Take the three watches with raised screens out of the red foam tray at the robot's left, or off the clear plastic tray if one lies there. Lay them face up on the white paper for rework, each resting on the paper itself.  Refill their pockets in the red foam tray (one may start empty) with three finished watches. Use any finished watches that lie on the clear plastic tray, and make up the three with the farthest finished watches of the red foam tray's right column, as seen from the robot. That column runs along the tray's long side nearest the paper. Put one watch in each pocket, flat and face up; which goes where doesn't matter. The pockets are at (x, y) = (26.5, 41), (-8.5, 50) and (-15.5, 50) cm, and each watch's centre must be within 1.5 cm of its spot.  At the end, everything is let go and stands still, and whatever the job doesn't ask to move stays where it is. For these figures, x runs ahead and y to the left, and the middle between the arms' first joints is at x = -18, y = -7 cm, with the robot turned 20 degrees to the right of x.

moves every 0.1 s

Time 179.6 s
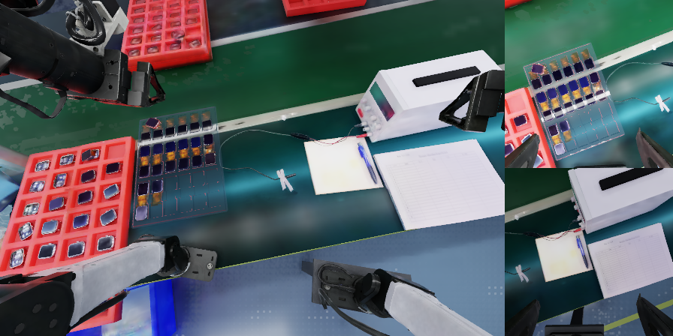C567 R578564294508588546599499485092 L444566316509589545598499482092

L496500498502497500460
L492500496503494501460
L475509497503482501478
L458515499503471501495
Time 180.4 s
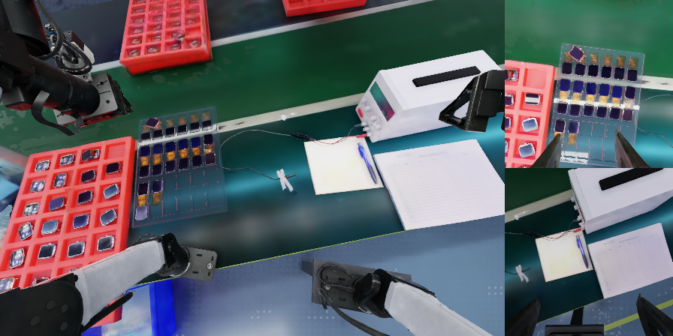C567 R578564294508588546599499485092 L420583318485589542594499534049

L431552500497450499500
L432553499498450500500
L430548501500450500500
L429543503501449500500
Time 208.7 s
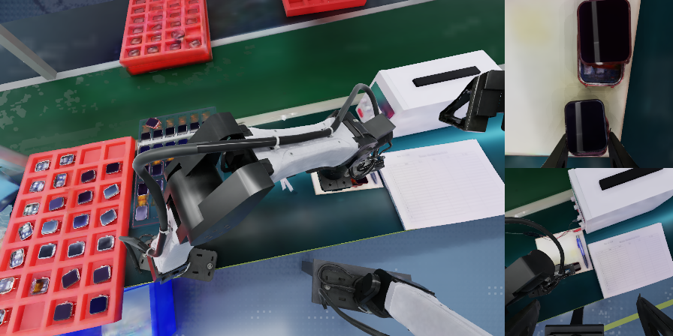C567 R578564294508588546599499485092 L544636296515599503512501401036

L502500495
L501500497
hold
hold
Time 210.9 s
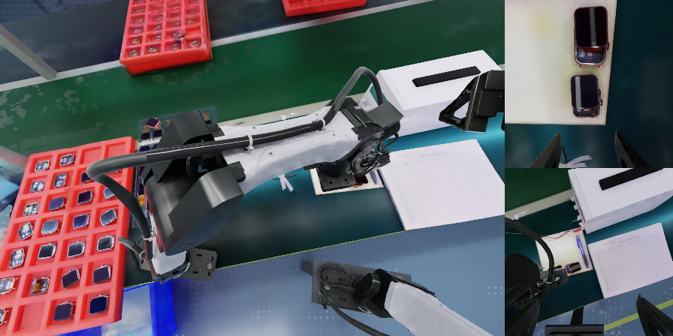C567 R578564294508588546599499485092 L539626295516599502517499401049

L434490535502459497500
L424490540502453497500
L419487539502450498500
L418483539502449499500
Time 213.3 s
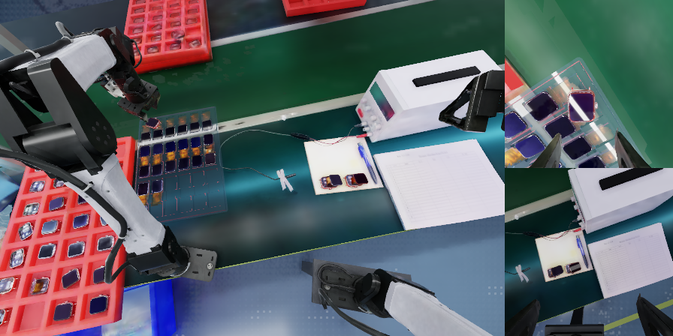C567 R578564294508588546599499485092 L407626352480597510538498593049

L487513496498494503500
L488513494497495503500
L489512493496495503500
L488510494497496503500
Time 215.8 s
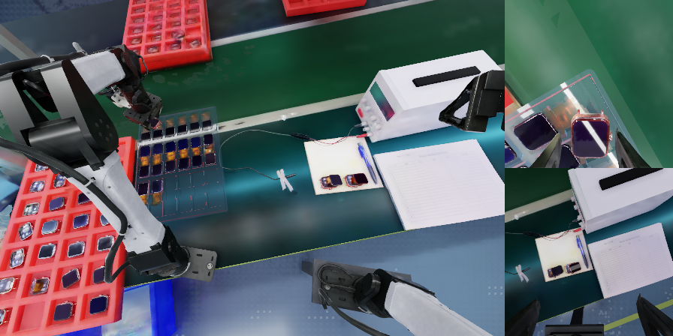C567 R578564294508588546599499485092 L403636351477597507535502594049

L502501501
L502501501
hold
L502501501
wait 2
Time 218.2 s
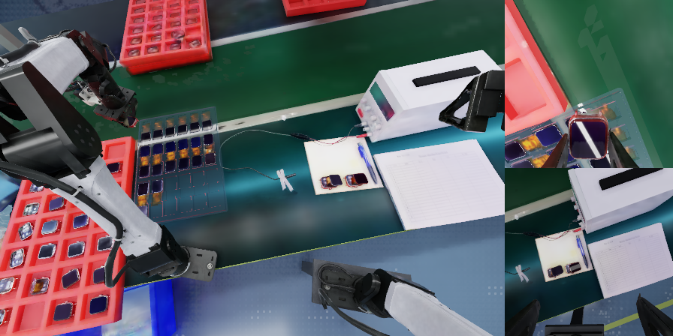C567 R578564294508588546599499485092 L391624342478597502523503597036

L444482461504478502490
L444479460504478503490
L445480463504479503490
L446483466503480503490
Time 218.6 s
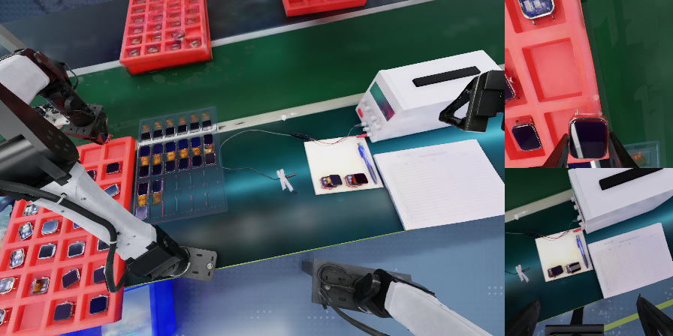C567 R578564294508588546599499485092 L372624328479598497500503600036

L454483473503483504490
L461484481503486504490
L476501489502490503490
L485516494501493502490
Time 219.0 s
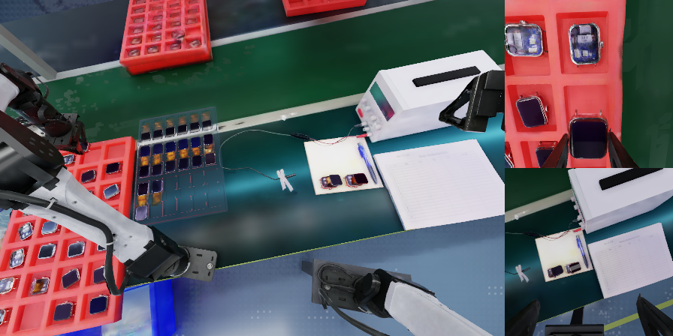C567 R578564294508588546599499485092 L361623321477597496486501599036

L493519497500496502490
L499519496498497501490
L498511497
L497505498
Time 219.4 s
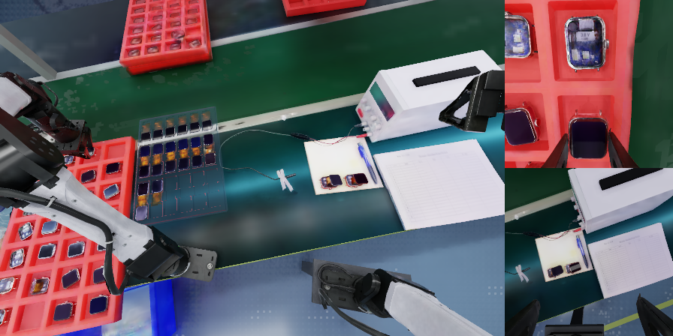C567 R578564294508588546599499485092 L361630321478597495485501599036

L497501498
L497500498
L497499498
L497499498
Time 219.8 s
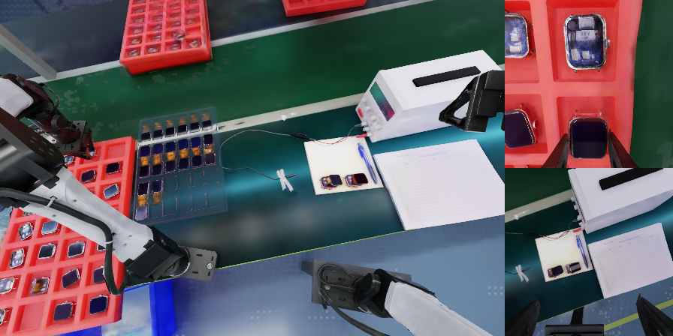C567 R578564294508588546599499485092 L361631320478597495485501599036

L497499498
L497499498
L497499499
L497499499
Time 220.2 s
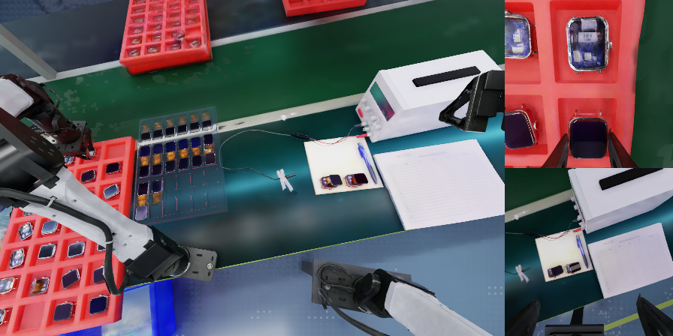C567 R578564294508588546599499485092 L361631320477597495483502599036

L498504499
L499509500
L500511499
L502511499
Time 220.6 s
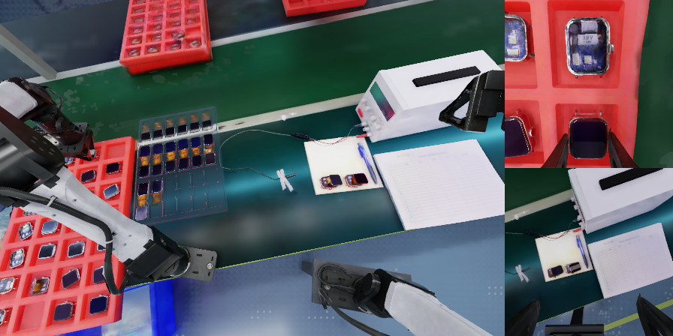C567 R578564294508588546599499485092 L360633320476597494483501598036

L501506499
L501502500
hold
hold
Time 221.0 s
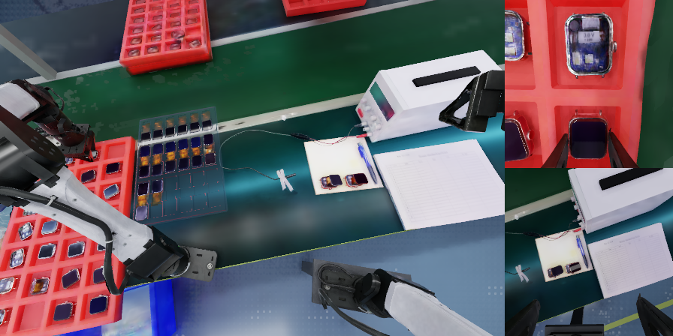C567 R578564294508588546599499485092 L360634320476597494483502598036

L501501500500501499514
L501502500500501499505
L499486502502501501500
L497470503503501502500
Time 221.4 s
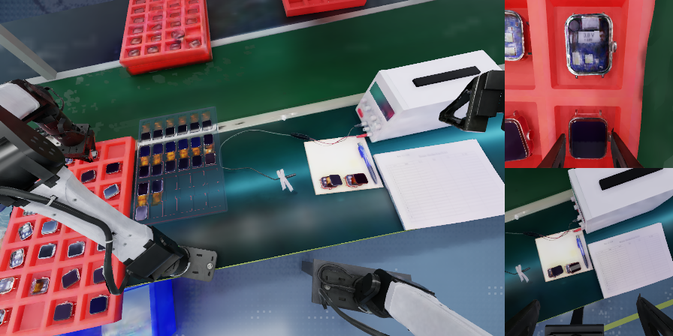C567 R578564294508588546599499485092 L361634320476597494483502598041

L497460503503501502500
L495450506505500503500
L497449503506499503500
L500448500507498503500
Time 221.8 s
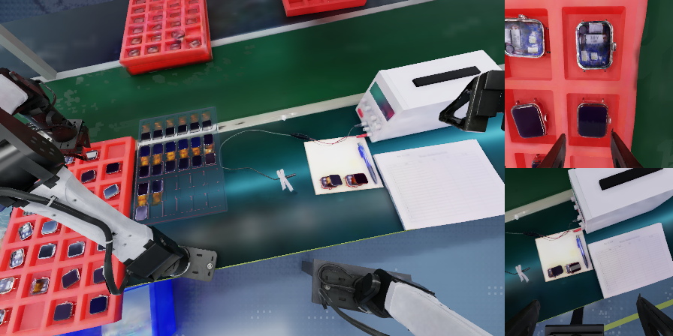C567 R578564294508588546599499485092 L362627319479597491483505598041

L513461484507493499500
L524474471507488496500
L537483458507484491500
L542488454508481489500
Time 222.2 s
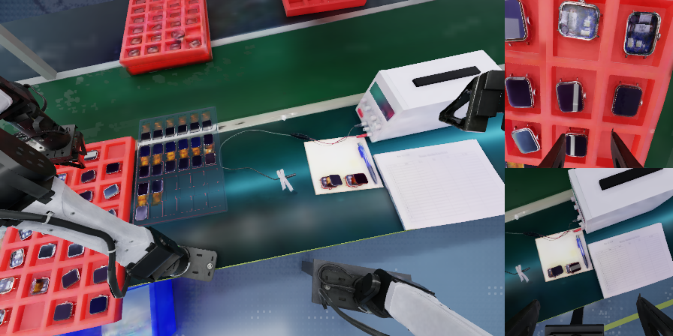C567 R578564294508588546599499485092 L369622307485598490471505596041

L543489456510480488500
L542489459511480489500
L534494470511484491500
L527499479511487493500
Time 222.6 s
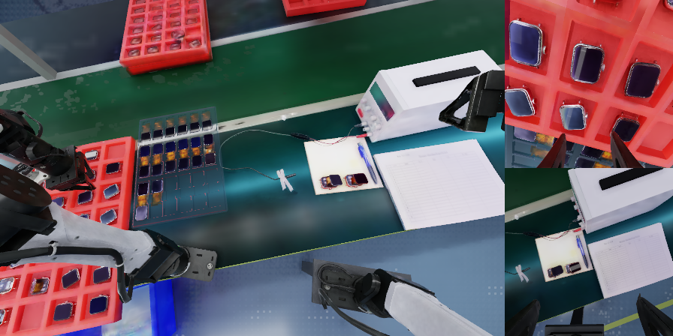C567 R578564294508588546599499485092 L381622292497600493454505588041

L519505490509491495500
L513508497507494496500
L508508502506497497500
L506507502505498498500
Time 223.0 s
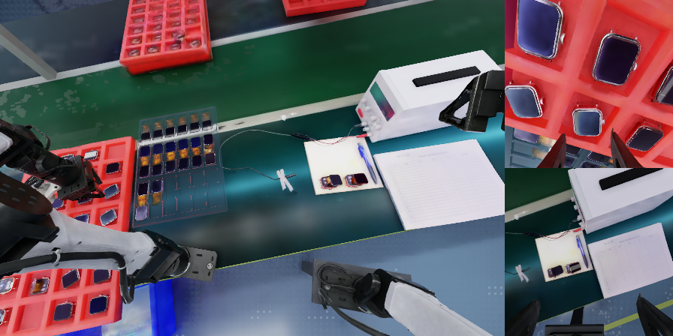C567 R578564294508588546599499485092 L384627289500600495449504586041

L504504503504499498500
L504502503504499498500
L503500504504499499500
L503500503503499498500
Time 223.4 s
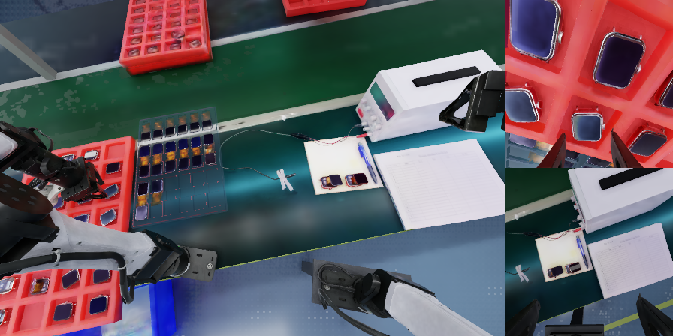C567 R578564294508588546599499485092 L385628289500600496448503585041

L503498503503499498500
L503498503503500498500
L503498503503500498500
L503498503503500498500
L502498503503500499500
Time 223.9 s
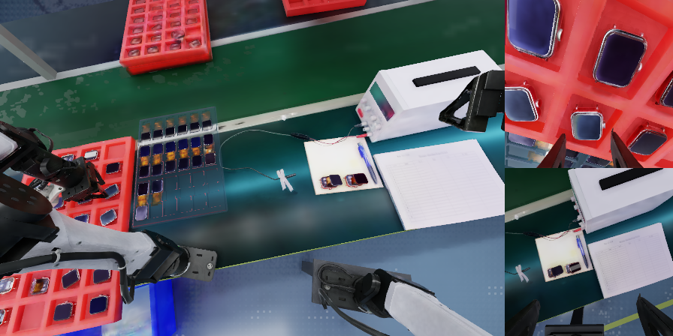C567 R578564294508588546599499485092 L385628289501600497448503585041

L502498502
L501498501
L501498500
L500498500
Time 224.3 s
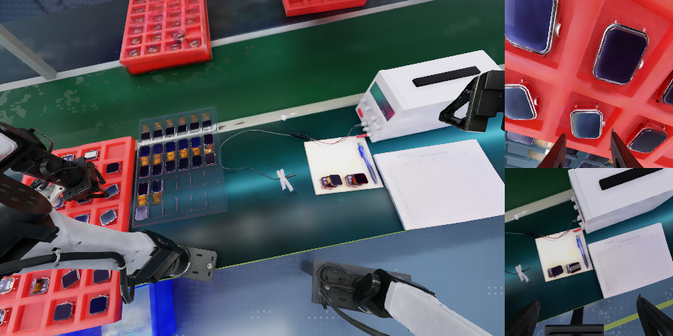C567 R578564294508588546599499485092 L386629289502600498448503585041

L500498500
L499497500
L499497500
L499498501
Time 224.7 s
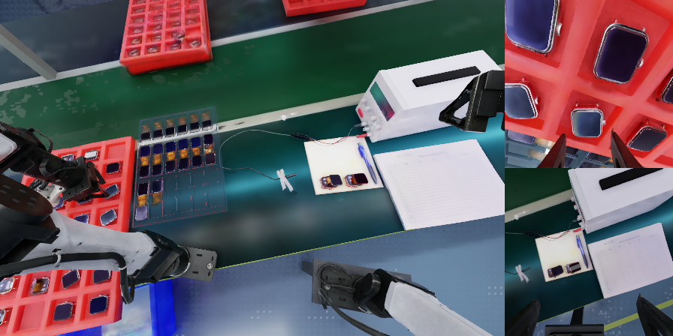C567 R578564294508588546599499485092 L386628289502600499448502585041

hold
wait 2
L500502500
L501505499
L502508498
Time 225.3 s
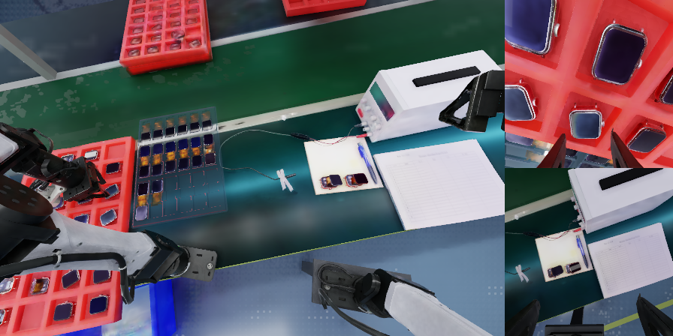C567 R578564294508588546599499485092 L385629289501600499448501585041

L502508497
L502506498
L501503499
L501502499
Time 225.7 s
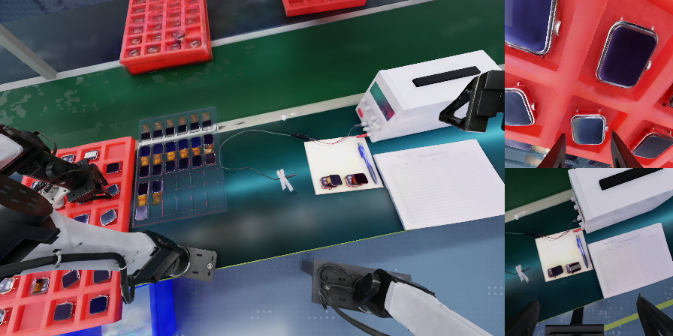C567 R578564294508588546599499485092 L386631289501600499448501585041

L500502500
L500502499
L500502499
L500502499
L500503500
L501504500
L502506499
L502507498
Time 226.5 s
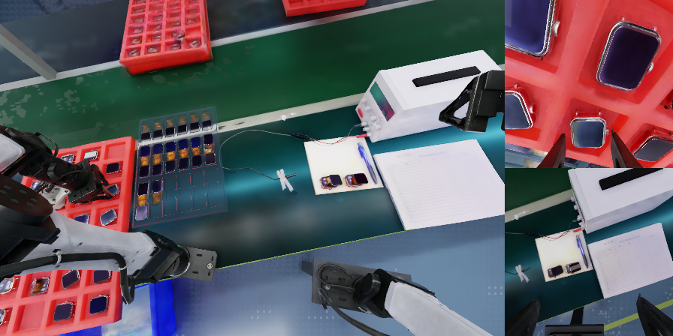C567 R578564294508588546599499485092 L386632289501600500448501585041

L502508499
L501507500
L501506500
L501505500
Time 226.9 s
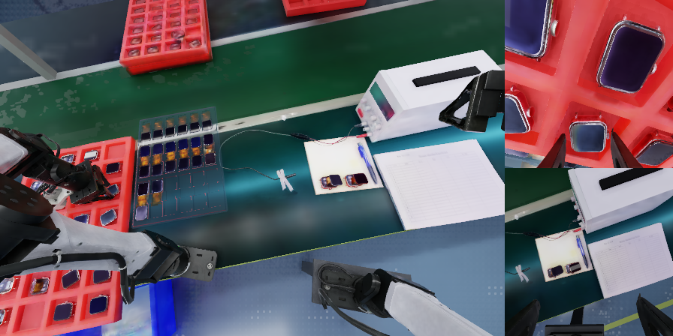C567 R578564294508588546599499485092 L386633289500600500448500585041

L501505499
L501505499
L501505499
L501505499
L501504499
L501502500
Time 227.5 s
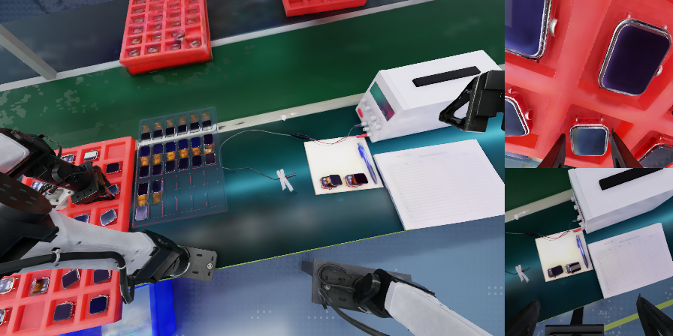C567 R578564294508588546599499485092 L386634289501600499448501585041

hold
hold
hold
L500500500500500499487
L500500500500500499487
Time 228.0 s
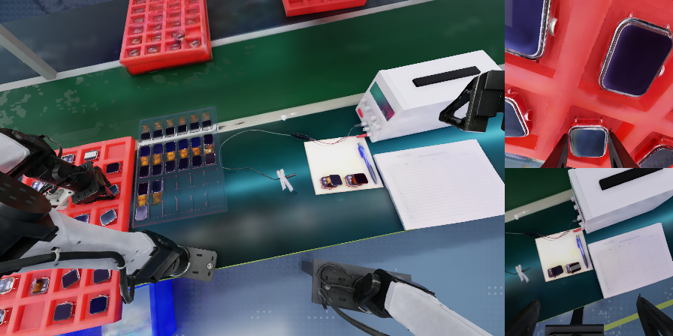C567 R578564294508588546599499485092 L386634289501600499448502585036

L500500500500500500491
L499500500500500500492
L500500500500500500492
L497487502501500501490
L495474504502500503490
L493464505503500504490
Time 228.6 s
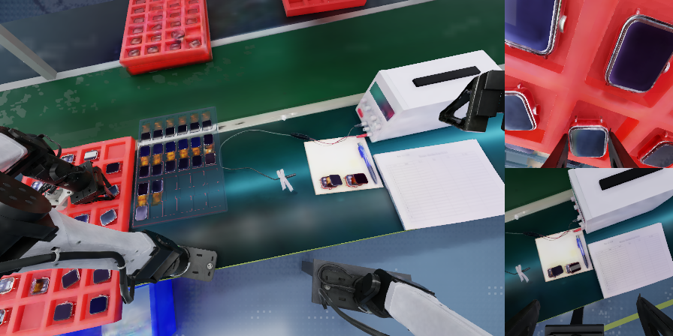C567 R578564294508588546599499485092 L387632288504600497448504585036

L491457507504500506490
L490455502505501506490
L488457497505501506490
L483471477504504506490
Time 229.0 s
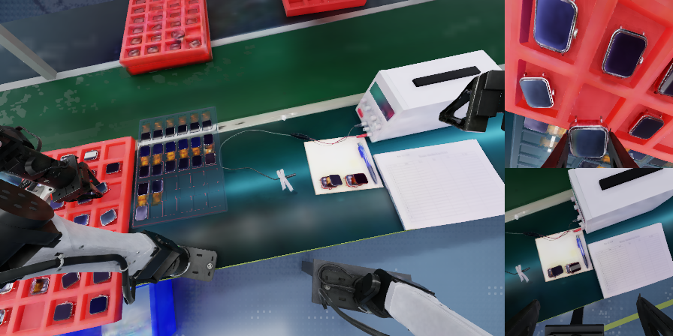C567 R578564294508588546599499485092 L385622286503600498448503585036

L479484461504507506490
L476490445502510505490
L478494436500514503490
L474494434500516502490
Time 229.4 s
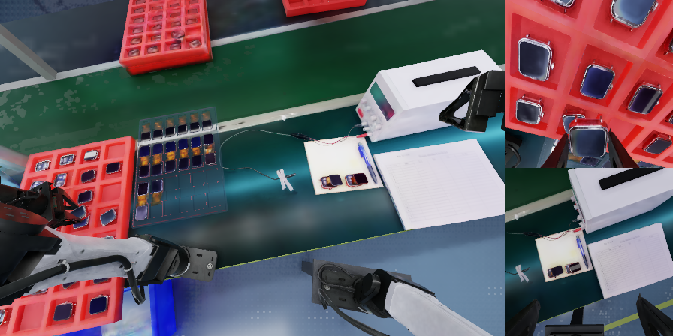C567 R578564294508588546599499485092 L377621267503600500450501586036

L473494434500518502490
L472493434500520502490
L470493435500520502490
L470493434500520502490
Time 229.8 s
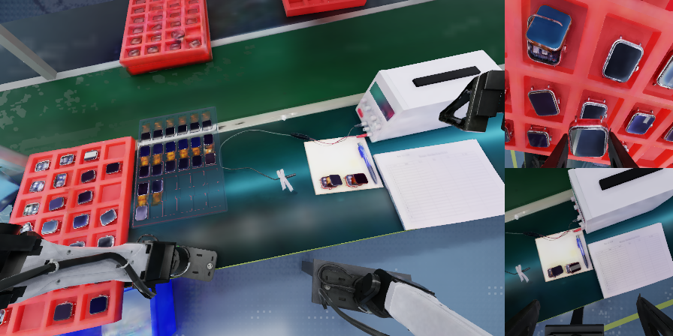C567 R578564294508588546599499485092 L369621243503600501459501591036

L470493434500520503490
L470492436499520503490
L472492438499519503490
L475493449499517503490
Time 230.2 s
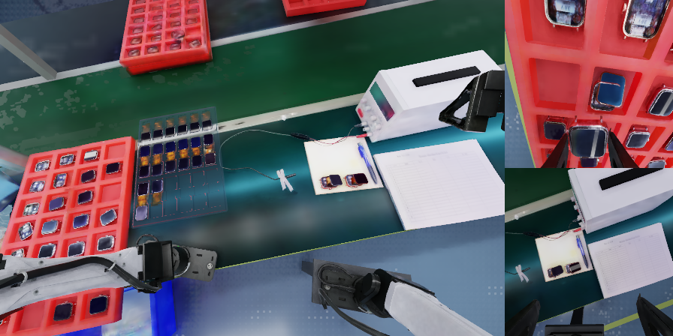C567 R578564294508588546599499485092 L361621221503600501472499596036

L479494457499514503490
L487506474499511502490
L492517485498508502490
L495519494498505501490
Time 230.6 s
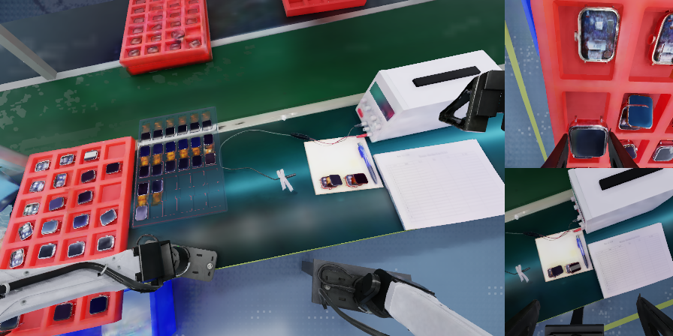C567 R578564294508588546599499485092 L357625213502600501481499598036

L501518498499503499490
L502513499
L501508498
L501504498
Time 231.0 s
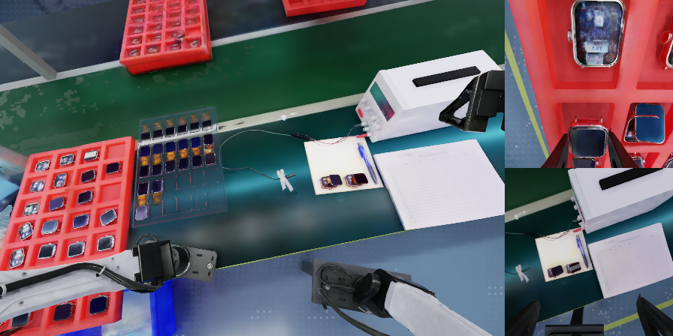C567 R578564294508588546599499485092 L357629213502600501483499598036

L501502498
L501502498
L500502498
L500501498
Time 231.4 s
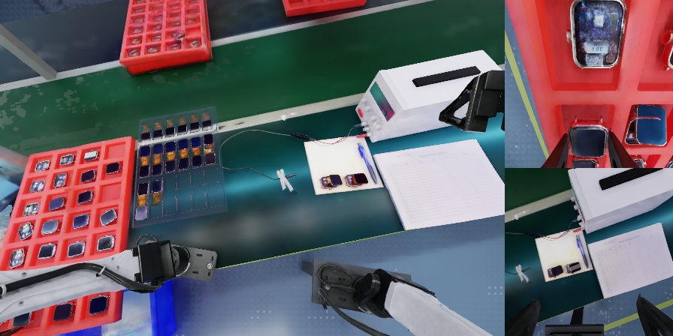C567 R578564294508588546599499485092 L357630213502600501483499599036

L501501498
L501501499
L501501499
L500506499
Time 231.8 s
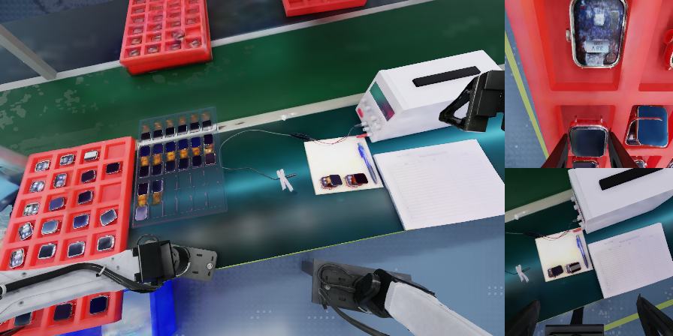C567 R578564294508588546599499485092 L357630213502600501483499599036

L500510499
L501510499
L502509500
L501505499
